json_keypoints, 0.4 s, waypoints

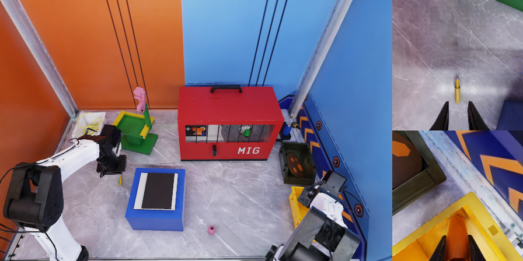R 225 -497 52, 38 -31 -87, -64 -77 0, 27. L 349 250 61, 17 1 -98, 6 -100 0, 24. Camera -127 -58 873, 65 -1 -76, -1 -100 0
{"right": {"points": [179.4, -459.5, 156.7, 239.9, -479.2, 52.4, 210.3, -515.2, 52.4]}, "left": {"points": [328.3, 248.8, 179.3, 350.4, 228.0, 61.1, 347.9, 272.0, 61.1]}}

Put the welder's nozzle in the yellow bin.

{"right": {"points": [179.7, -459.9, 156.8, 237.7, -483.2, 52.7, 213.6, -512.2, 52.6]}, "left": {"points": [328.2, 248.9, 179.2, 350.4, 227.9, 61.1, 347.9, 272.1, 61.1]}}
